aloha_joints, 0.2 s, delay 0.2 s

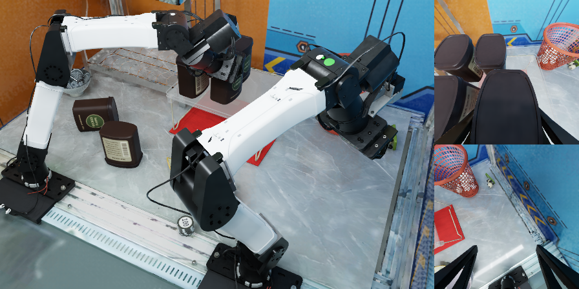R joints -31 59 76 -72 -2 -1, 208 -423 279, 50 -28 -82, -49 -87 0, 93. L joints -56 116 115 -52 -37 -38, 368 -62 244, 77 -7 -63, -10 -100 -1, 71. Camera -437 -434 807, 66 32 -68, 44 -90 0
[-0.985, 2.028, 2.010, -0.900, -0.647, -0.667, 0.74, -0.546, 1.028, 1.330, -1.263, -0.029, -0.021, 0.98]

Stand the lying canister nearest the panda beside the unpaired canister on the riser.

[-0.965, 1.933, 1.830, -0.701, -0.700, -0.676, 0.31, -0.546, 1.028, 1.330, -1.263, -0.029, -0.021, 0.98]
